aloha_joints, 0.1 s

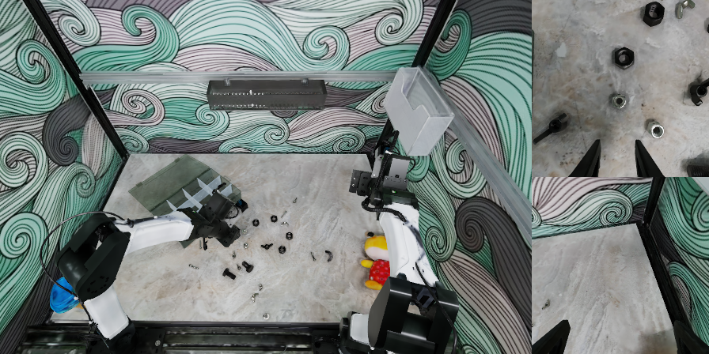R joints -14 78 66 -27 -2 -2, 400 -399 245, 76 -15 -64, -20 -98 0, 92. L joints -38 105 61 -18 2 3, 325 37 52, 34 -34 -88, -68 -73 2, 31. Camera -109 -85 866, 64 1 -76, 1 -100 -1
[-0.668, 1.835, 1.072, -0.317, 0.037, 0.052, 0.34, -0.250, 1.366, 1.149, -0.467, -0.043, -0.032, 1.00]

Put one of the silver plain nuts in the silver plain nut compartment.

[-0.682, 1.855, 1.066, -0.242, 0.018, 0.036, 0.34, -0.250, 1.366, 1.149, -0.467, -0.043, -0.032, 1.00]
